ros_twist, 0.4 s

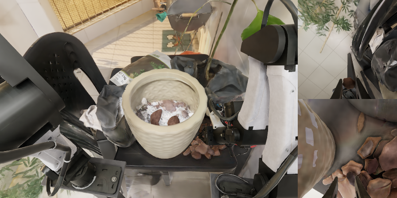R 238 -122 61, 35 45 -82, 32 -88 -35, 25. L 112 446 356, 15 22 -96, 83 -55 0, 19. Camera -112 -13 707, 61 16 -77, 16 -98 -8

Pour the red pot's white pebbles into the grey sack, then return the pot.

right_twist: {linear: {x: -0.022, y: -0.060, z: 0.060}, angular: {x: -0.41, y: -0.07, z: 0.37}}
right_gripper: {position: 0.030}
left_twist: {linear: {x: 0.000, y: 0.000, z: 0.000}, angular: {x: 0.00, y: 0.00, z: 0.00}}
left_gripper: {position: 0.000}
